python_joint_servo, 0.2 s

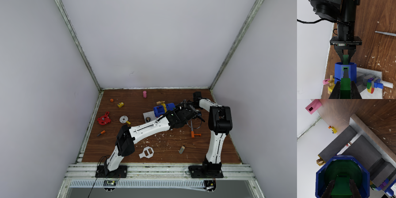R joints -2 123 86 -36 -68 58, 439 -157 114, 11 92 -37, -68 -19 -70, 22. L joints -65 120 117 -43 -32 34, 308 -162 239, 72 -33 -61, -69 -18 -70, 16. Camera -130 49 910, 64 2 -77, 0 -100 -2
right.servo_j([-0.030, 2.145, 1.500, -0.632, -1.179, 1.018])
right.gripper.move(0.022)
left.servo_j([-1.140, 2.100, 2.043, -0.749, -0.550, 0.598])
left.gripper.move(0.016)

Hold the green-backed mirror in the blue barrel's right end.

right.servo_j([-0.030, 2.145, 1.500, -0.631, -1.179, 1.019])
right.gripper.move(0.008)
left.servo_j([-1.138, 2.129, 2.071, -0.779, -0.582, 0.595])
left.gripper.move(0.000)
